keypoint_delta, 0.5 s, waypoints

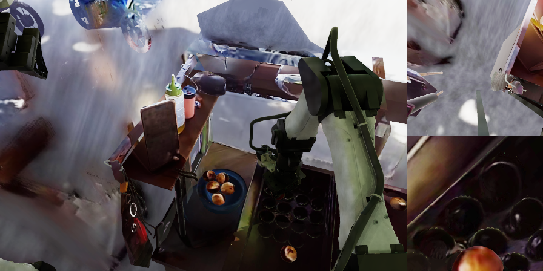R 202 750 523, 0 100 5, 89 -2 46, 31. L -295 238 388, -2 88 47, 100 1 2, 92. Camera 542, -2 70 72, 100 3 0

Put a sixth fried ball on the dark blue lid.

R478471514480491475394491521 L500500500500499500500499500
